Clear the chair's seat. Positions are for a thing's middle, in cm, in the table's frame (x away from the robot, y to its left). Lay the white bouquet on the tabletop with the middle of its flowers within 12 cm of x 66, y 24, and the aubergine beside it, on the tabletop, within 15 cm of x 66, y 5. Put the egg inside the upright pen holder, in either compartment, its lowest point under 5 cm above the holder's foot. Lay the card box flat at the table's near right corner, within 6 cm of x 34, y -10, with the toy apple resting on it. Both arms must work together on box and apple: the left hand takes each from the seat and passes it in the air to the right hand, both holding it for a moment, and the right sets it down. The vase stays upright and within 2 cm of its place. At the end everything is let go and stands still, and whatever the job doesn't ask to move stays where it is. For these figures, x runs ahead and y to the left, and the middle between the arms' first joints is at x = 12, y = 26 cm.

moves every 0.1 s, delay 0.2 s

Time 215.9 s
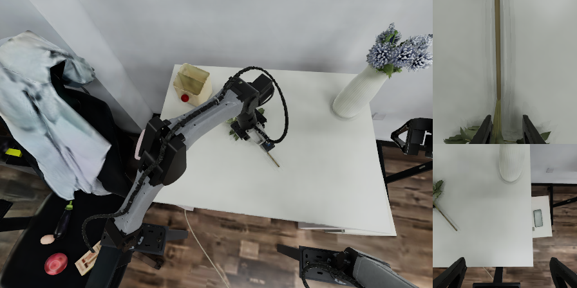C567 R594601295507588547599501485093 L518666326523597491418515445035

L447480431481492509500
L435480442482487508500
L428480454483483508500
L421478471485477505500
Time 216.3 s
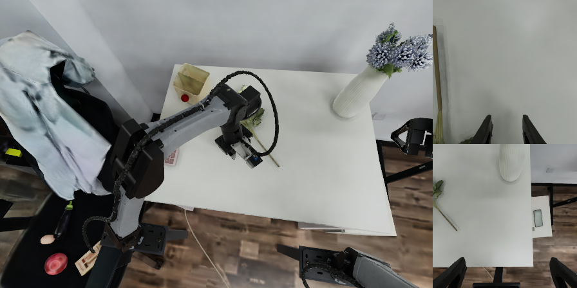C567 R594601295507588547599501485093 L501662305513595473420494440035

L417478484487473503500
L416480492489470501500
L418481495491469499500
L421483496494468497500
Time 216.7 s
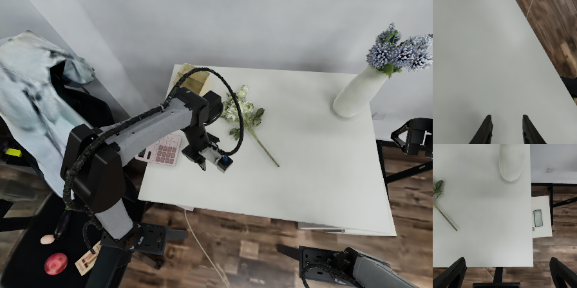C567 R594601295507588547599501485093 L474657300518591464440481422035

L422485496495468497500
L425487493498468496507
L427490491499468496507
L429494486501468497508
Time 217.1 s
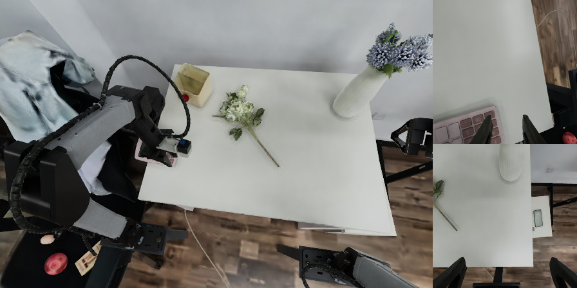C567 R594601295507588547599501485093 L443653304536589472481478404040

L431496485502469498500
L432501481502469499506
L433504480502469501500
L433512476501470503506
